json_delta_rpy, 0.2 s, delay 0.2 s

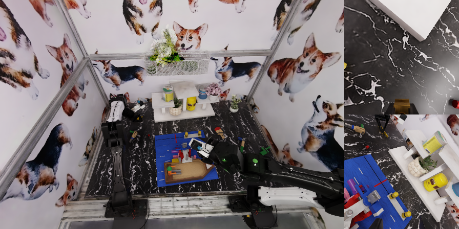R 199 -49 278, 78 50 -38, 62 -50 61, 34. L 527 287 61, 14 -54 -83, -71 -64 30, 14. Camera -145 74 863, 66 -1 -75, -3 -100 -2

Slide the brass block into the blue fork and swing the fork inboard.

{"right": {"position": {"x": 18.9, "y": 6.2, "z": 0.9}, "rotation": {"roll": 6.6, "pitch": 4.3, "yaw": -1.0}, "grip": 0.39}, "left": {"position": {"x": -3.5, "y": -5.8, "z": 10.0}, "rotation": {"roll": -2.6, "pitch": 5.4, "yaw": 5.4}, "grip": 0.00}}
